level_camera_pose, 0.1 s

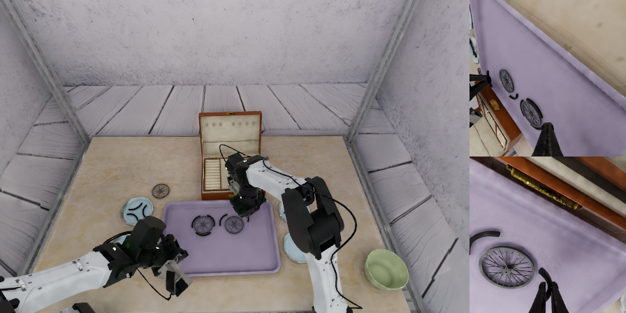R 49 829 470, 0 100 0, 86 0 51, 7. L -141 805 322, 56 76 34, -65 65 -39, 0. Camera 869, 1 75 66, 100 -1 0
R512707368500600500586500551007 L465701330556576534435565461000

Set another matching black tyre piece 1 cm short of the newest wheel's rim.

R512709367501600499586499551003
